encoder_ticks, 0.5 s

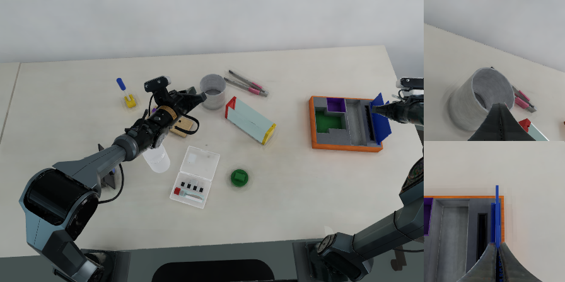R joints -41 112 -76 33 35 -57, 403 -556 113, 57 -5 -82, -12 -99 -2, 3. L joints -24 112 -62 0 -17 -40, 460 36 169, 79 -44 -42, -17 -82 55, 0. Camera 10 -5 860, 39 -1 -92, -5 -100 -1
1587,3324,1180,2427,2444,1404,3,1777,3317,1339,2051,1854,1588,0

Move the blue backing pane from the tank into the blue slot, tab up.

1573,3309,1250,2551,2390,1272,0,1777,3317,1339,2051,1854,1588,0
